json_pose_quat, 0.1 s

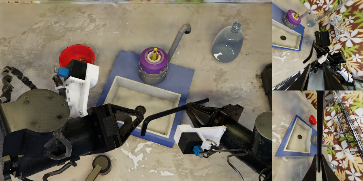R 241 -123 177, 72 62 -32, 53 -19 82, 10. L 177 7 276, 46 -77 -44, -15 -56 82, 31. Camera 4 0 696, 48 0 -88, 0 -100 0
{"right": {"position": [0.241, -0.123, 0.177], "rotation": [0.100, 0.516, 0.629, 0.573], "gripper": 0.010}, "left": {"position": [0.177, 0.007, 0.276], "rotation": [0.467, 0.848, 0.047, 0.244], "gripper": 0.031}}

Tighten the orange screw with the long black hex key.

{"right": {"position": [0.240, -0.096, 0.220], "rotation": [0.121, 0.389, 0.623, 0.668], "gripper": 0.000}, "left": {"gripper": 0.030}}
